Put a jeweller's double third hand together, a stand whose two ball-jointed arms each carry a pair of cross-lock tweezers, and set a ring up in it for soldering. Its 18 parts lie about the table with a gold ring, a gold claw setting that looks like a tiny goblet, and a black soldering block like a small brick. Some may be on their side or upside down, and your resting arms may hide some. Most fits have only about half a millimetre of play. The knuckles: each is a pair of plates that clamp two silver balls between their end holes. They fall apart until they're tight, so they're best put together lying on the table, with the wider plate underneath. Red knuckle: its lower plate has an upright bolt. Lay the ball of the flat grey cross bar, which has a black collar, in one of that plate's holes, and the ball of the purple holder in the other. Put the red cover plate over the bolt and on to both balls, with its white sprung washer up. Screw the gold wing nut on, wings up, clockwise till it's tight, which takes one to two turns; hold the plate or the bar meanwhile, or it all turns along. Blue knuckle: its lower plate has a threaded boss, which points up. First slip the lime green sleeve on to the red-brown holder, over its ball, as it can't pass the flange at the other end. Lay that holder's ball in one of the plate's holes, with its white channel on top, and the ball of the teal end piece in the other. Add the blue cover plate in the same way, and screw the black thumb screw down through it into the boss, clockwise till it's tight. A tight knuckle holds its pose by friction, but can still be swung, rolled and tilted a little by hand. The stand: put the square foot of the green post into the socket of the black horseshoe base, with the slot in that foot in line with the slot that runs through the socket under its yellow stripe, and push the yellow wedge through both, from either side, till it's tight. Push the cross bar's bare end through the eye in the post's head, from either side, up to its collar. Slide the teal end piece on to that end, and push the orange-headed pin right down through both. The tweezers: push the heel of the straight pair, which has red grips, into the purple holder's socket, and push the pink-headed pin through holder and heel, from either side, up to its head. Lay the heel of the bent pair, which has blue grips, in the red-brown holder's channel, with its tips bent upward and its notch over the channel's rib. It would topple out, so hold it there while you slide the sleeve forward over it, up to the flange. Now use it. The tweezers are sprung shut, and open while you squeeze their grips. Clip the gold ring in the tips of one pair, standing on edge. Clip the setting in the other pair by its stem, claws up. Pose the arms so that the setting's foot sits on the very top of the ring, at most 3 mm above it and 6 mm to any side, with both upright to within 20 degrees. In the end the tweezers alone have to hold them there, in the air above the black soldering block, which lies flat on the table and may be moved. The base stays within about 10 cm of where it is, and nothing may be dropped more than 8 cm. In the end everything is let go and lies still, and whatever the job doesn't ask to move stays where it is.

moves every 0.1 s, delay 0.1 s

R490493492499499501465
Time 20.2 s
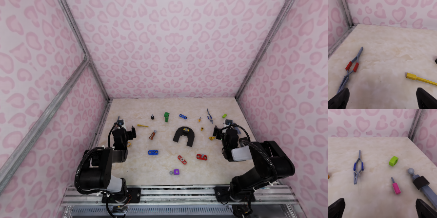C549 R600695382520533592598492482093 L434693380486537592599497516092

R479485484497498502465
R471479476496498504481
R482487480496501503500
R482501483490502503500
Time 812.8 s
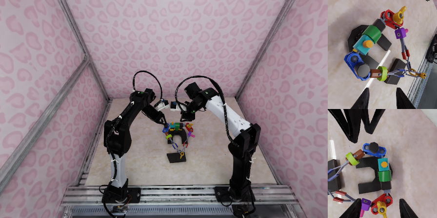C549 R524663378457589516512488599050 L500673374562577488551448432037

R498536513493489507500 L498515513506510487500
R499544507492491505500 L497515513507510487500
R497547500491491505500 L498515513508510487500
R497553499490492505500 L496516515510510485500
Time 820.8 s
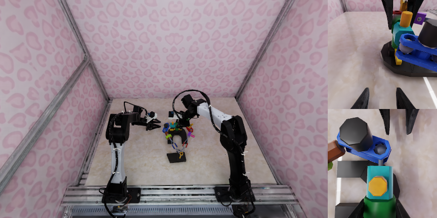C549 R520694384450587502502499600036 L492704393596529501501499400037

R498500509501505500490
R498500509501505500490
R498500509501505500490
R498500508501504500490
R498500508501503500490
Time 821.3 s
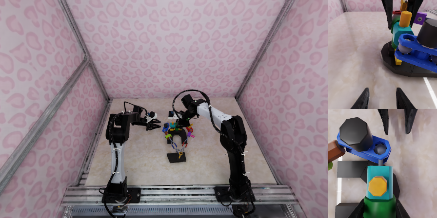C549 R520694385450587502504500600036 L492704393596529501501499400038

R499500508
R500500507
R500500507
R499500505
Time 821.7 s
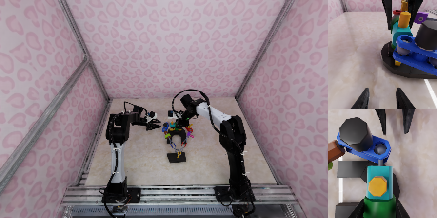C549 R520694385451587502506501600036 L492704393596529501501499400038

R498500505
R498500505
R498500505
R498500505
R498500505
R499500505
R498500505
R498500505
R498500505
R499500505 L507503498500504498500
R499500505 L514505497500508497500
R498500505503499501490 L521507496500512496500
R498500505 L524514494499513495500
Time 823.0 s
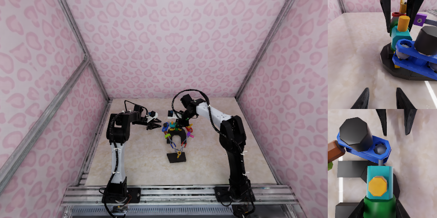C549 R520694385451587502506501600036 L495702394596529498498501400038

R499500505 L521518489496512495500
R499500505 L517517488495511495500
R499500505 L514513491496509495500
R498500505 L512509493497507496500
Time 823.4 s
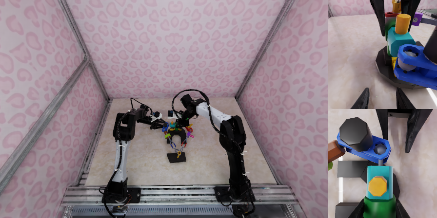C549 R520694385451587502506501600036 L501705394595527487486502401038

R498500505 L508509492496505496500
R499500505 L507509493496504497500
R499500505 L507510495496504497500
R498500505 L507511495496504497500
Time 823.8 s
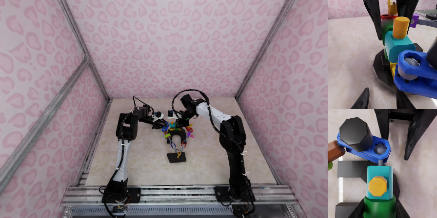C549 R520694385451587502506501600036 L504705393595526482480503402038

R498500505 L509511495496504497500
R498500505 L509511494495504497500
R499500505 L509511495495504497500
R499500505 L506510496495503497500
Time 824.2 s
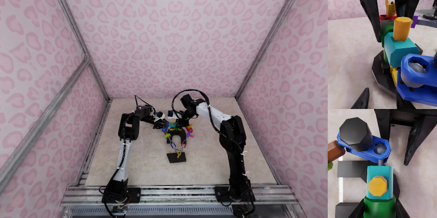C549 R520694385451587502506501600036 L507705393594526478477503403038

R498500505 L503510495495501497500
R498500505 L500510494495500498500
R499500505 L500510495496500498500
R499500505 L500509496496500498500
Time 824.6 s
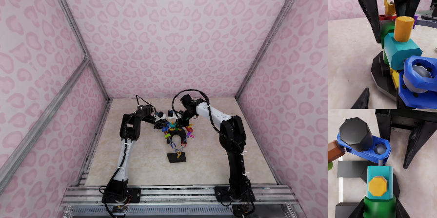C549 R520694385451587502506501600036 L508706392594525476475502403038

R499500505 L501507498497500498500
R499500505 L500507498497500498500
R498500505 L500508498497500498500
R499500505 L500506498
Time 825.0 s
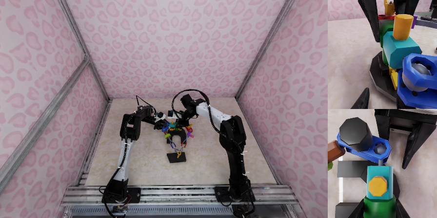C549 R520694385451587502506501600036 L508707392594523476475501403038

R498500505
R498500505 L500498501
R499500505 L500497501
R499500505503499501490 L500497501
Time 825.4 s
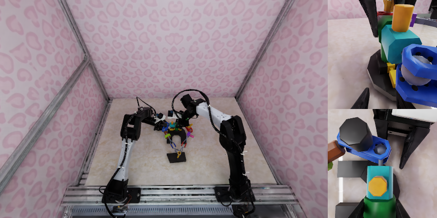C549 R520694385451587502506501600036 L508708391594522475475499403038

R499500505 L500498501
R498500505 L500498501
R499500505 L500498501
R499500505 L500498501
R498500505
R499500505
R499500505
R498500505 L502499501
R499500505 L503499501
R498500505 L505499501
R499500505 L506499500
R499500505 L508499499
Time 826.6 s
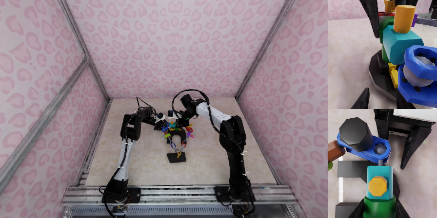C549 R520694385451587502506501600036 L508708392594522476475500403038

R499500505 L508498498
R499500505 L507497498
R499500505 L507494498
R498500505 L508494497502501500500
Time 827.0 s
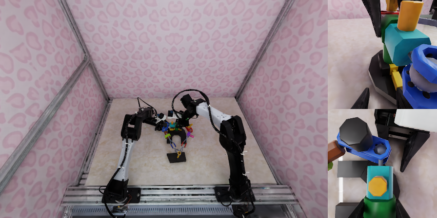C549 R520694385451587502506501600036 L509709391595521476476498403038

R498500505 L509493497503502500500
R499500505 L511492496502503500500
R499500505 L512492495503503499500
R498500505 L512492496502503499500
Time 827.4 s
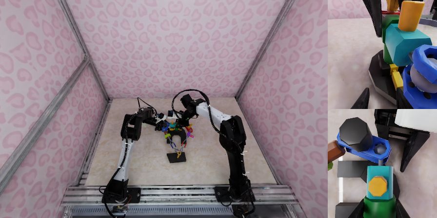C549 R520694385451587502506501600036 L509709392595521476476498403038

R498500505 L512492496502503498500
R498500505 L512492496502503499500
R498500505 L512492496502502498500
R499500505 L512493495502502498500
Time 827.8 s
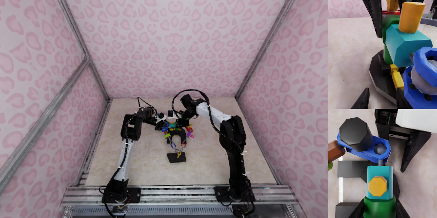C549 R520694385451587502506501600036 L510709391594522475475498403038

R499500505 L507494496
R498500505 L505495497
R498500505503499501490 L506495497
R498500505503499501490 L506495497
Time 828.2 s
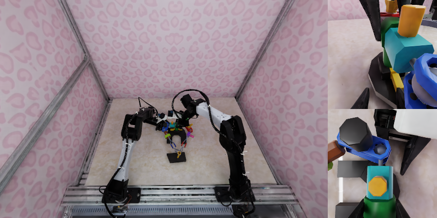C549 R520694385451587502506501600036 L511709391595521475475499403038

R498500505503499501490 L506494497
R498500505 L506495497
R498500505 L505495497
R498500505 L505495497
R498500505 L506495497
R498500505503499501490 L506495497
R498500505 L506494497
R498500505 L499495499
R498500505 L493496500501500500500
R498500505 L489497501
R498500505 L483502501499499502500
R499500503502499501490 L474503502499494503500
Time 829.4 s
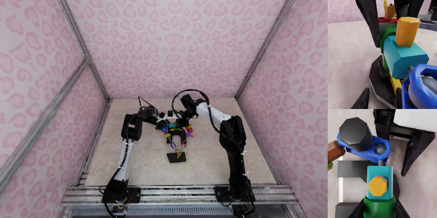C549 R520694385451587502506501600036 L511706391594521474473502404038

R499500502501500501490 L467505501497490503500
R499500501 L457500503498484504500
R500500499500500500490 L452487512503480505500
L450478513503478506500
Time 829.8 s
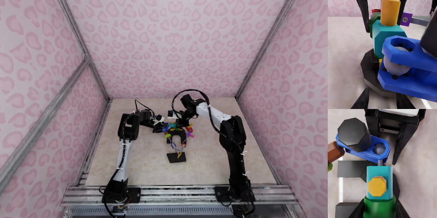C549 R520694385451587502506501600036 L504709387596521480481494402038

L451479511501478508500
L464489511499484507500
R500500499500500500514 L471496501491489507500
R500500499500500500513 L475500490484493507500
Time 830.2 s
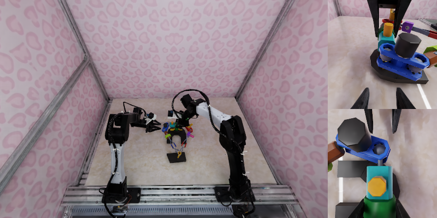C549 R520694385451587502506501600036 L492701388597524497498493400038

R500500499500500500512 L474499477477495507500
R502500496 L472495471473496508500
R505496495 L473493467473497507500
R508491495 L475491465473499507500
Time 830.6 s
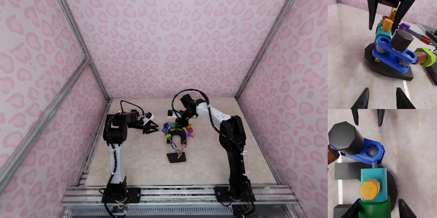C549 R519694386451587504508500600048 L488701382596526494502472404038

R512483495 L479491460473500507500
R517474494 L481491457473500507500
R522464493 L486493452473501507500
R525457493500497501500 L490495446472501506500
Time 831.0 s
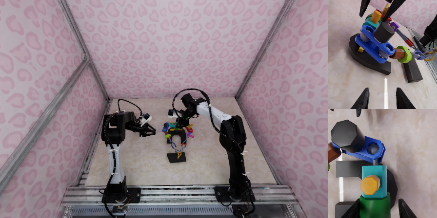C549 R521693386451587503509502600048 L484698373595527487503448415038

R520460493501497501500 L492498459479501506500
R520456492502497501500 L494500459479501506500
R519455486500496501500 L496500457478501506500
R516462482499495500500 L496500460480501505500
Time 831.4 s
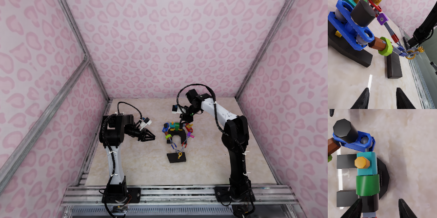C549 R527686389451587505511500599048 L484697361595526481504432427038

R512470480498495500500 L498500458479501505500
R509479480497495500500 L501500456478501506500
R506483481497495500500 L501500459479501505500
R505483483498496501500 L506500460481501505500
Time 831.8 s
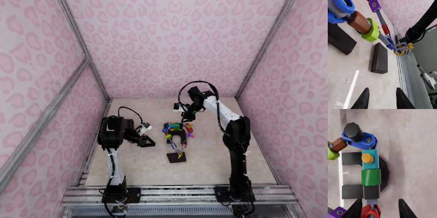C549 R528681388452587505510500600048 L485697349594524476506419441038

R504484484499496501500 L510502460481501505500
R504484485499496501500 L508502466485501504500
R504486486498497501500 L511502473488500504500
R503490488498497501500 L511503479490498503500
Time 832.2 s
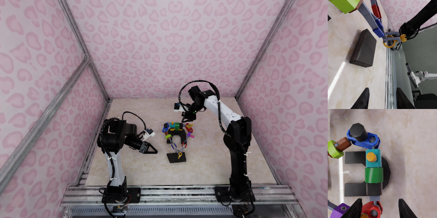C549 R529679387452587505508499600048 L489697337592523469507411455038

R501496493 L512503478490498503500
R500499497 L507502485493498502500
L505503490494497502500
L504503492494497502500
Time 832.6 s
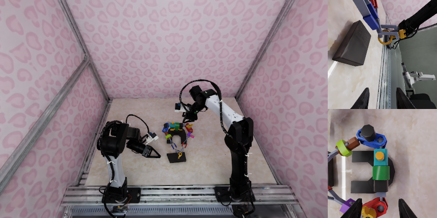C549 R530677384451587502505501600048 L493697331592522467508408461038

L505503489494498502500
L504502491495498502500
L503502492496498501500
L502503493496498501500
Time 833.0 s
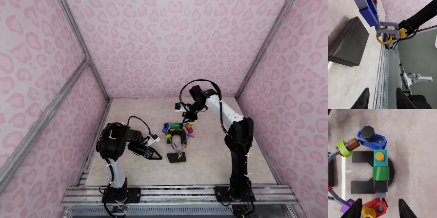C549 R530676384451587502505501600048 L495697328592521467509407465038

L502503492496498501500
L502503492496498502500
L501502494497498502500
L499502498498498502500
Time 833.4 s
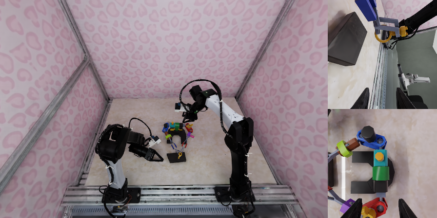C549 R530676384451587502505501600048 L497697326592520466509406468038

L497503500
L496503499
L496503498
L496503498
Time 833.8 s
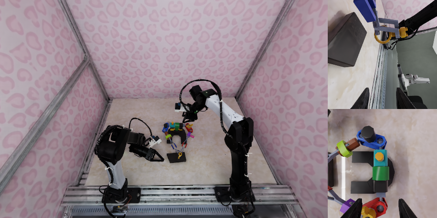C549 R530676384451587502505501600048 L498697326592520466509405469038

L496502499
L497501500
L498501500
L498501500
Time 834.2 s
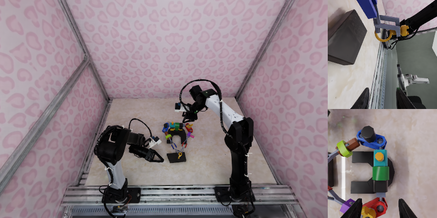C549 R530676384451587502505501600048 L497697325592520466510405470038

L499501500
L499502500
L499502500
hold
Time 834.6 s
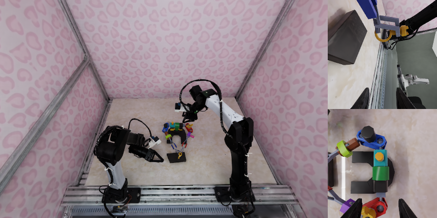C549 R530676384451587502505501600048 L497697325592520467510405470038

hold
hold
hold
hold
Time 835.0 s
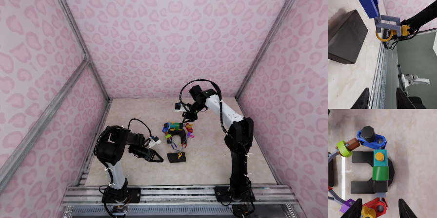C549 R530676384451587502505501600048 L497698325592521467511405470038

R491500488500504496487
R483499476501507492487
R478498466502509489492
R477493459505512488500
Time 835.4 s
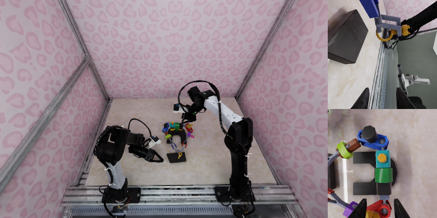C549 R527678381454589502508502600036 L497698325592521467511405470038

R482489463509515488500
R490491471509517489500
R493493473511520491500
R495495472513522492500
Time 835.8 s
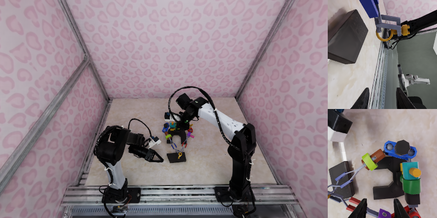C549 R518676366465593508515497599036 L497698325592521467511405469038

R498495475513520493500
R498491475516520497500
R499490475518522500500
R503492482515519500500
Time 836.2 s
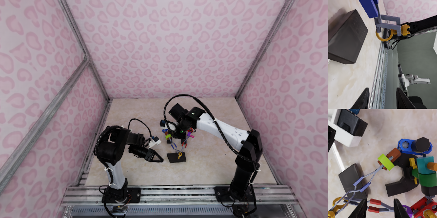C549 R515677354475595521528487595036 L497698325592521467511405469038

R501489481517520504500
R502489481519522507500
R508492475521524509500
R506488472522524513500
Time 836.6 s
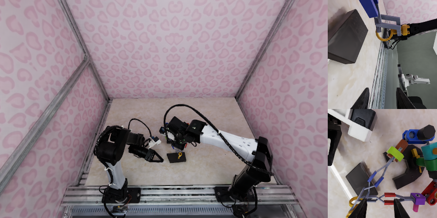C549 R515677343479591535541476588036 L497698325592521467511405469038

R508487478522524517500
R510487483521524520500
R512489486520523523500
R512489487519522525500
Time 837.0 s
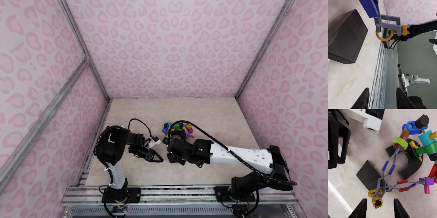C549 R517677330477582552556468576036 L497698325592521467511405469038

R513490488518521527500
R513490489517520528500
R514491491516519529500
R515492492515518531500
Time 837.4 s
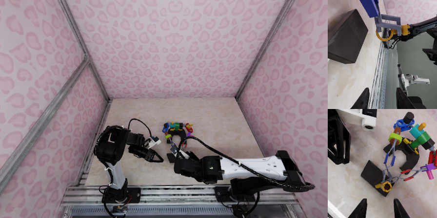C549 R521678322470569566571471564036 L497698325592521467511405470038

R516493494513517532500
R515494496512515531500
R511491500510513526500
R506492507508511520500
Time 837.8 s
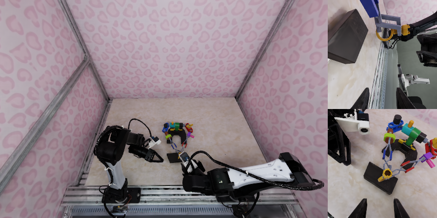C549 R526680317463556574582483554036 L497698325592521467511405470038

R502494512507509515500
R501497513506507512500
R501498513506506510500
R501498512505505508500
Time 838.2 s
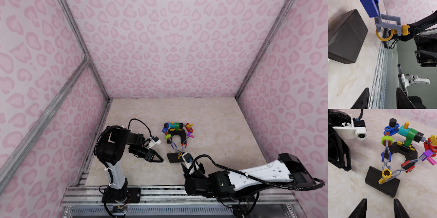C549 R526681318460550577586491550036 L497698325592521467511405470038

R501498512506505507500
R501499511506504505500
R502499509506503504500
R503498508505503502500
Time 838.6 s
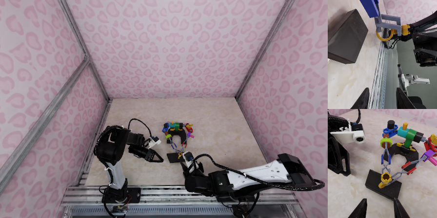C549 R525682320459547578587495548036 L497698325592521467511405470038

R504497506505503502500
R504497506505503501500
R504498505505503501500
R504498505505503501500
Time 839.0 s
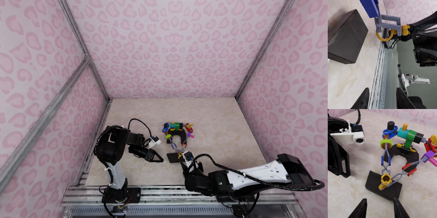C549 R525682320459546579588496548036 L497698325592521467511405470038

R505498505504503501500
R504498503503502500500
R502498502
R501498501
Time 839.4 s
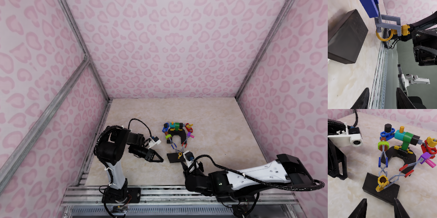C549 R526682321461544581588494546036 L497698325592521467511405470038

hold
hold
hold
hold
